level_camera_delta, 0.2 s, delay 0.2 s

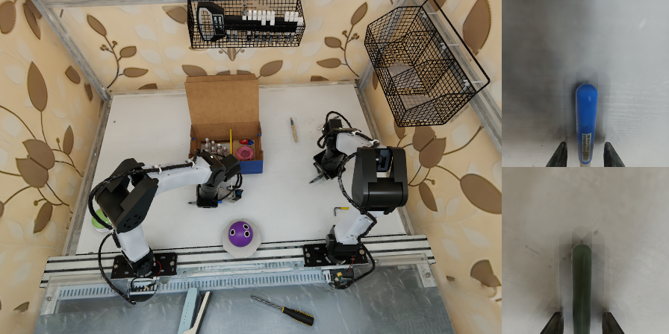R 265 875 442, 0 100 1, 54 1 -84, 30. L -169 870 335, -25 97 0, 5 1 -100, 30. Camera 889, -1 88 48, 100 1 0

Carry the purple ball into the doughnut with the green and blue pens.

R500487501502500498499 L498488499499500498501
